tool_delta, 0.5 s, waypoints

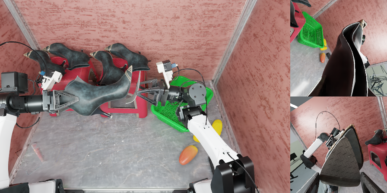R -13 446 396, -98 -18 2, -6 41 91, 65. L -236 466 358, 95 18 25, 28 -86 -44, 46. Camera 891, 1 78 63, 100 -1 0

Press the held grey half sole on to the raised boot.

R501511515499499503495 L500498500501500500455
